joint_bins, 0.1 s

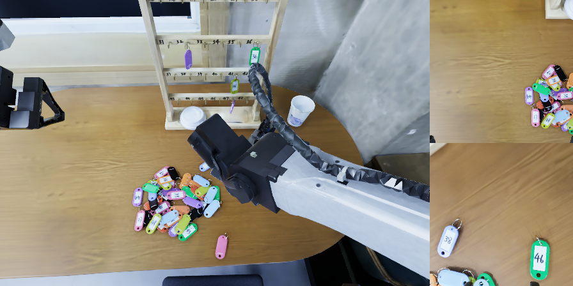R joints 43 86 56 -41 25 72, 281 -62 103, 51 -10 -86, -49 -85 -20, 39. L joints 13 76 98 -85 6 12, 269 273 310, 46 0 -89, 0 -100 0, 93. Camera 55 3 548, 56 -2 -83, -2 -100 1

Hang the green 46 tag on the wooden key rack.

130 131 129 124 128 132 109 128 128 128 128 128 128 255
